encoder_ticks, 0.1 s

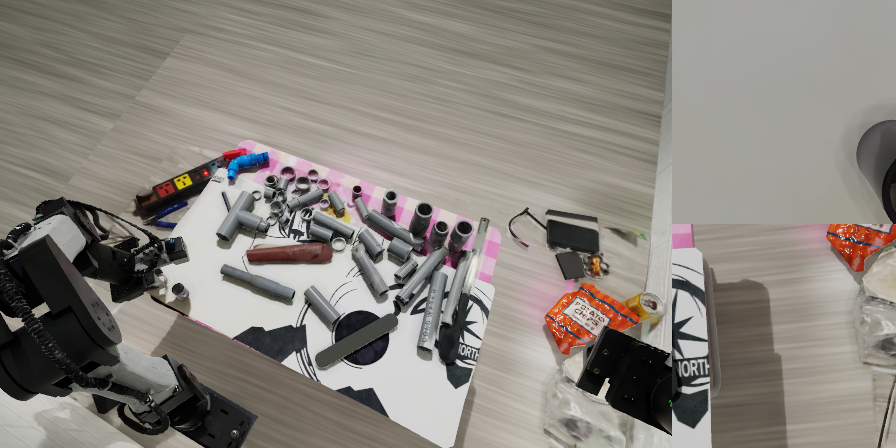R joints -13 76 98 -84 -7 -12, 274 -275 320, 49 0 -87, 1 -100 0, 94. L joints 62 94 50 -50 19 107, 159 418 32, 26 -20 -95, -69 -73 -3, 25. Camera 57 -16 813, 41 21 -89, 45 -89 0
1897,2913,3165,1098,1973,1908,94,2759,3112,2612,1484,2260,3261,25

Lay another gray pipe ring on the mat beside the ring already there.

1897,2913,3165,1098,1973,1908,94,2761,3142,2588,1513,2266,3277,0
